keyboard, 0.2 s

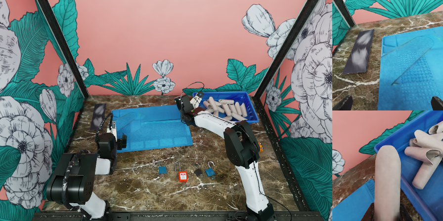R 150 775 666, 26 55 79, 82 30 -48, 26. L -268 810 502, -17 43 89, 98 19 10, 96. Camera 891, 1 77 64, 100 -1 0

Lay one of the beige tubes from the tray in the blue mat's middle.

R> a25 f3 s7 k1 q4 x18
